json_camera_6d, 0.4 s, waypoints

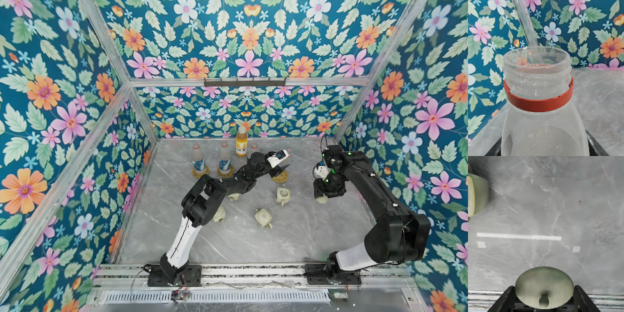R 367 165 792, 0 63 78, 100 -5 3, 52. L 232 18 890, 86 -31 40, 45 83 -33, 59. Camera 888, -1 -63 -78
{"right": {"position": [0.367, 0.165, 0.792], "rotation": [-0.055, -0.775, 0.630, 0.998, -0.046, 0.031], "gripper": 0.052}, "left": {"position": [0.232, 0.018, 0.890], "rotation": [0.226, -0.468, -0.854, 0.455, 0.826, -0.332], "gripper": 0.059}}

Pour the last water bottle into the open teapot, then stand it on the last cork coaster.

{"right": {"position": [0.367, 0.165, 0.792], "rotation": [-0.055, -0.775, 0.629, 0.998, -0.046, 0.031], "gripper": 0.041}, "left": {"position": [0.239, -0.013, 0.900], "rotation": [0.005, -0.633, -0.774, 0.781, 0.486, -0.392], "gripper": 0.046}}
